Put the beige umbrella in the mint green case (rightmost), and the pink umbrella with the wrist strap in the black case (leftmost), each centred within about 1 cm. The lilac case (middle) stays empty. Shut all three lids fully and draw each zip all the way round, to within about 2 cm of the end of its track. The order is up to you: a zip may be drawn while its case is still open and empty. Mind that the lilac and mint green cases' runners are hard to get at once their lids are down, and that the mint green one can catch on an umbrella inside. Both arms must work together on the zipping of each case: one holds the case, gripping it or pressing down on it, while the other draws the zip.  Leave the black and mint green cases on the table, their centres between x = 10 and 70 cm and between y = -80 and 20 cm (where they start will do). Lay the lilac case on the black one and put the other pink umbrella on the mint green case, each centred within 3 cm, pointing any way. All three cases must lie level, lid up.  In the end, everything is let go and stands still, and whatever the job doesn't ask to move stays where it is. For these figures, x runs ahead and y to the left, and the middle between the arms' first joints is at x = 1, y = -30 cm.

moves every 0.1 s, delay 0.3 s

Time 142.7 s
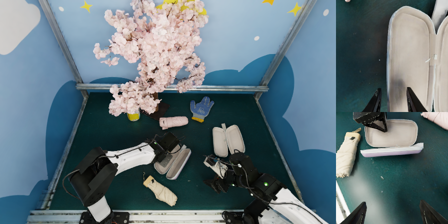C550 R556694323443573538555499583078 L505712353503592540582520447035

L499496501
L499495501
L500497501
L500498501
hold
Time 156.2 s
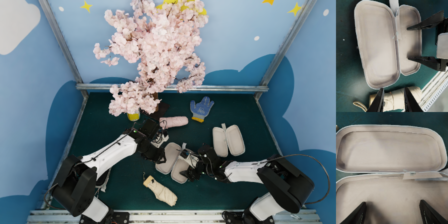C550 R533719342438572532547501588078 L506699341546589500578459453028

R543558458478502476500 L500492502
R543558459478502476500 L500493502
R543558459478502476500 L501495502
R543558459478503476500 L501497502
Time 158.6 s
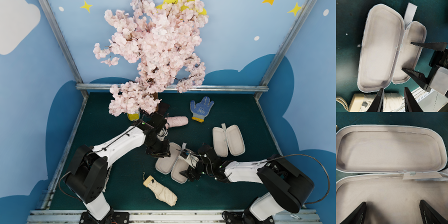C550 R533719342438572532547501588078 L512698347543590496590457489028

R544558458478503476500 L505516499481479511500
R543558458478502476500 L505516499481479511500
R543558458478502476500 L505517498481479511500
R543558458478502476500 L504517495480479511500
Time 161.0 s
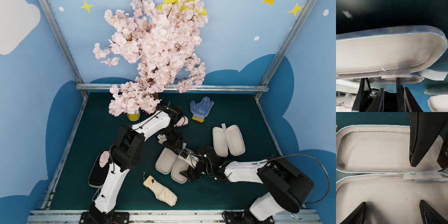C550 R533719342438572532547501588078 L527710357537587467557507582028

R543558458478502476500 L494514490494500504500
R543558458478502476500 L495511491495500504500
R543558458478503476500 L496506493496500503500
R543558458478502476500 L498501496
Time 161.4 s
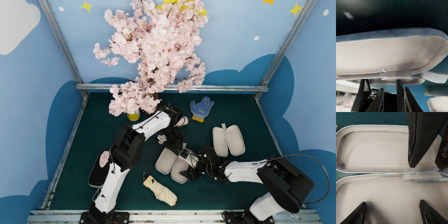C550 R533719342438572532547501588078 L527712357536587466556509583028

R543558458478502476500 L499499498
R544558459478503476500
R543558458478502476500
R543558458478502476500
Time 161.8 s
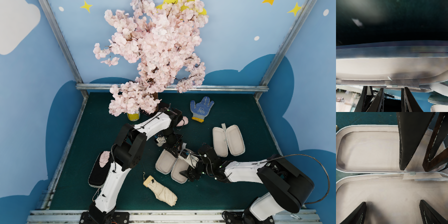C550 R533719342438572532547501588078 L526714355534586463555514582028

R543558458478502476500
R543558458478502476500 L501502501
R544558458478502476500 L501505501
R543558458478502476500 L501506501
R543558458478502476500 L501507501
R544558458478503476500 L501508502
R543558458478502476500 L501507502
R543558458478502476500 L502506503
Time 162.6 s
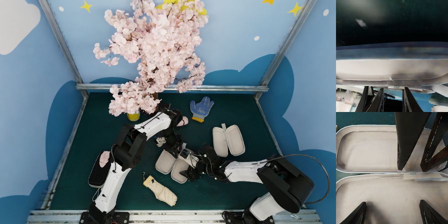C550 R533719342438572532547501588079 L525714354533586462555515582028

R543558458478503476500 L502505503
R543558458478502476500 L502504503
R544558458478502476500 L502503503
R544558458478503476500 L502503503
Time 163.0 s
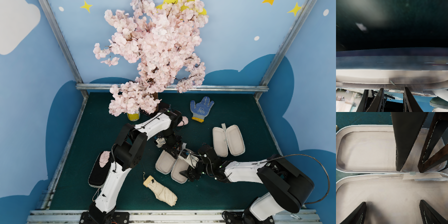C550 R533719342438572532547501588079 L525716354533586461555516582028

R543558458478502476500 L502502502
R544558458478502476500 L501502501
R543558458478502476500
R543558458478502476500
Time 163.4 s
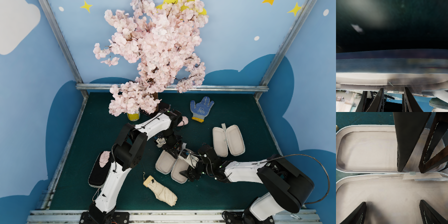C550 R533719342438572532547501588079 L525716355534586462555515582028

R543558458478502476500
R543558458478503476500 L500499500
R543558458478502476500 L500498500
R543558458478502476500 L499498499
R544558458478503476500 L498498498
R543558458478502476500 L497498496
R544558458478502476500 L496498495
R543558458478502476500 L495498496
R543558458478502476500 L495498496
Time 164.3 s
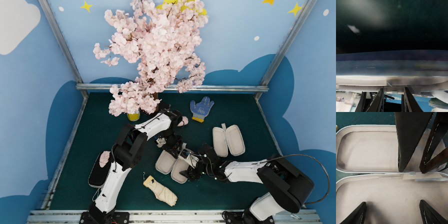C550 R533719342438572532547501588079 L525716355534586462555514582028

R543558458478502476500 L495498496
R543558458478502476500 L495498496
R544558458478502476500 L495498496
R543558458478503476500 L495498495
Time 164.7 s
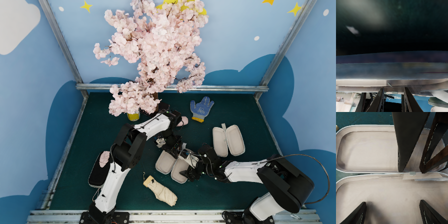C550 R533719342438572532547501588079 L525716355536586463555513583028

R543558458478502476500 L495497496
R544558458478502476500 L495498496
R544558458478503476500 L494497492498501503500
R543558458478502476500 L492496489497502505500
R543558458478502476500 L490496485496503507500
R544558458478502476500 L488495482495504508500
R544558458478502476500 L486494479494504509500
R543558458478502476500 L486494477494504509500
R543558458478503476500 L487494477495504507500
R543558458478503476500 L485493474496505506500
R544558458478503476500 L484493471496505506500
R544558459478503476500 L484492470496505506500
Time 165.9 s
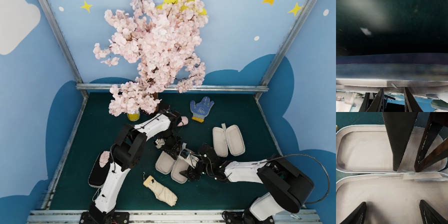C550 R533719342438572532547501588079 L524716353533586461555516582028

R544558459478503476500 L484492470496505506500
R544558458478502476500 L484492470496505505500
R543558458478502476500 L485491470495505505500
R543558458478502476500 L486489470495504504500
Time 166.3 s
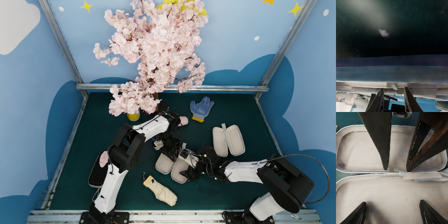C550 R533719342438572532547501588079 L522716350532587462555516582028

R544558458478503476500 L486489470498509502500
R544558458478503476500 L487488470501514499500
R544558458478503476500 L488488470505519499500
R544558458478503476500 L490489473508523499500
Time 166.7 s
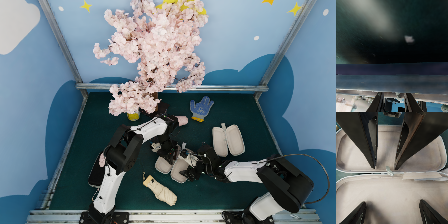C550 R533719342438571532547501588079 L519717347530587461556517581028

R544558458478503476500 L492489479510523499500
R544558458478503476500 L494490483511523498500
R544558458478503476500 L495489485511522497500
R544558458478503476500 L495489485510521497500
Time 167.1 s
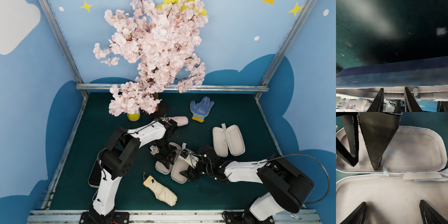C550 R533719342438571532547501588079 L515716340525589462567513573028

R544558458478503476500 L495489487511523496500
R544558458478503476500 L495490489512525495500
R544558458478503476500 L495490490513527494500
R544558458478503476500 L494490490514527496500
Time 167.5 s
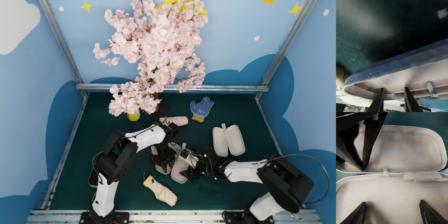C550 R533719342438571532547501588079 L513716337519592467579506561028

R544558458478503476500 L491490489513528498500
R544558458478503476500 L489491489513528500500
R544558458478503476500 L487491490512528502500
R544558458478503476500 L484492491512528503500
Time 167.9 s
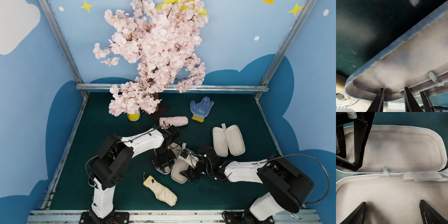C550 R533719342438571532547501588079 L512715336517596476590494542028

R544558458478503476500 L481493492511528506500
R544558458478503476500 L479493493510528508500
R544558458478503476500 L477493495510528512500
R544558458478503476500 L476493497509528514500
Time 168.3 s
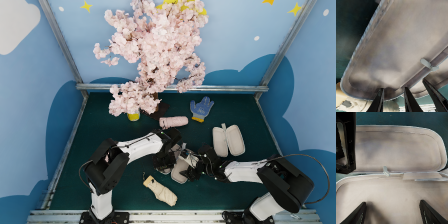C550 R533719342438571532547501588079 L512714335516598486597487518028

R544558458478503476500 L475493498509527517500
R544558458478503476500 L476493499509526519500
R544558458478503476500 L477491500509525521500
R544558458478503476500 L478490501508524522500
